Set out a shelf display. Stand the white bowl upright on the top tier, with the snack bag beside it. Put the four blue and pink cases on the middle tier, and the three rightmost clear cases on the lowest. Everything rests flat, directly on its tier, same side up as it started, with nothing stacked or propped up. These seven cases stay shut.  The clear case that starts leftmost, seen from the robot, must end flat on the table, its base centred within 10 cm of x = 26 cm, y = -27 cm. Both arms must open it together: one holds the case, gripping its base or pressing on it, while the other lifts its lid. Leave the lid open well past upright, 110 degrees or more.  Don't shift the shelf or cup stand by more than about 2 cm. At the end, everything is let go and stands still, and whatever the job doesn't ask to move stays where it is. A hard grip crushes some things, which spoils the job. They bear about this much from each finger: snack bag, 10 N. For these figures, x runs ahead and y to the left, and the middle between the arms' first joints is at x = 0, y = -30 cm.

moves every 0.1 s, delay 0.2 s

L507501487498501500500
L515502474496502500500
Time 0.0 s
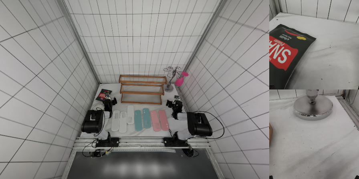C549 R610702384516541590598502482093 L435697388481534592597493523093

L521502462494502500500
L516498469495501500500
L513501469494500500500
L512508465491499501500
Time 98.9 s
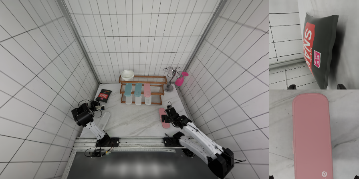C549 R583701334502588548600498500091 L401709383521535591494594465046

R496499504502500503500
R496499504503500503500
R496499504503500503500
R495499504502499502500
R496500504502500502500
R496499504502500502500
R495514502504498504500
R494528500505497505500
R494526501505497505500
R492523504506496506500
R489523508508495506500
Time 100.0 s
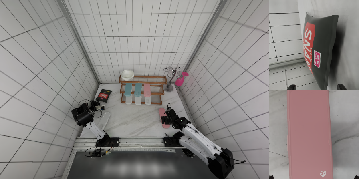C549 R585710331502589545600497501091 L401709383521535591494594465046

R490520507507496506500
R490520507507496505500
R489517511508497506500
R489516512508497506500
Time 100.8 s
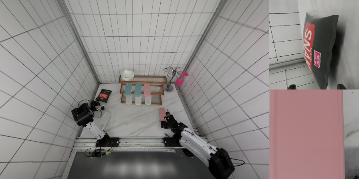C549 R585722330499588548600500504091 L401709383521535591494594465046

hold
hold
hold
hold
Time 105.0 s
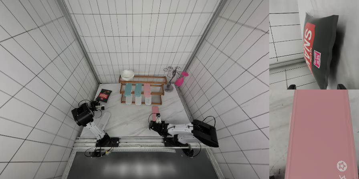C549 R561722333502572569600500498089 L401709383521535591494594465046

R506508499501502500461
R507508498500501499478
R506508497499501499478
R506489497501501499478
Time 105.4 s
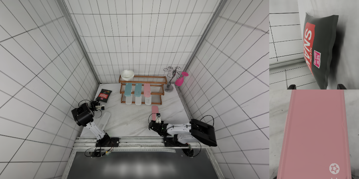C549 R560722334502570571600501496073 L401709383521535591494594465046

R506470498502501499490
R505450502503501499490
R499436510505501501490
R501433515504501499490
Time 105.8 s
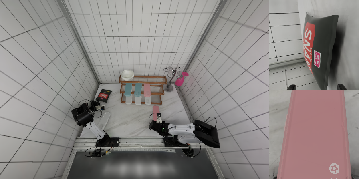C549 R562716333502571571600500496073 L401709383521535591494594465046

R508436517503501496490
R509436519503501495490
R506435519502499496490
R503434519502498497490
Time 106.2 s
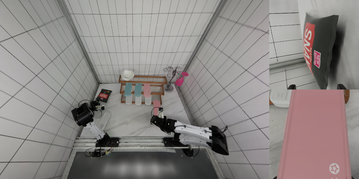C549 R562694339503568573600502494073 L401709383521535591494594465046

R501433519502498498490
R500455512
R499479506
R499498501
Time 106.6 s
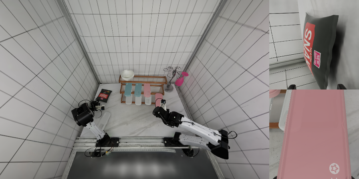C549 R562672345503566575600501494073 L401709383521535591494594465046

R497500501
R496498503
R495496504503501503490
R494496505503501504490
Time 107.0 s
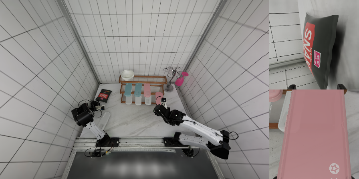C549 R564673344505568573600496496073 L401709383521535591494594465046

R494496505503501504490
R494496505503501504490
R494495505503501504490
R494495505503501504490
R494495505503501504490
R494495505503501504490
R494495520504501505490
R494495535504501505490
R494495545504500506490
R491495548504498505490
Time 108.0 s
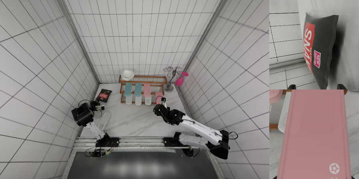C549 R564673349506567574600498493073 L401709383521535591494594465046

R488493549504496505490
R488490547505495505490
R488489548505495505490
R489489549505495504490
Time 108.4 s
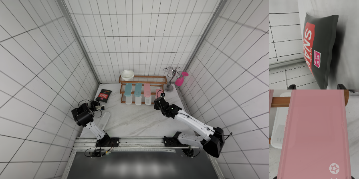C549 R565676362508569572600498491073 L401709383521535591494594465046

R490490548505495504490
R491491548505495504490
R492492548504496504490
R491491545504496504490
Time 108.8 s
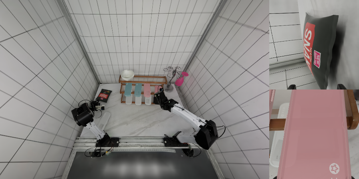C549 R565677376507569572600499492073 L401709383521535591494594465046

R491497540503496504490
R492505533502496503490
R492511524501497503490
R492514518502497503490
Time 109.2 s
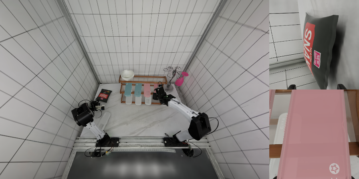C549 R565680387505571571600500493073 L401709383521535591494594465046

R492506512503497503490
R494504507502498503490
R496504503501498502515
R497504502501499501515
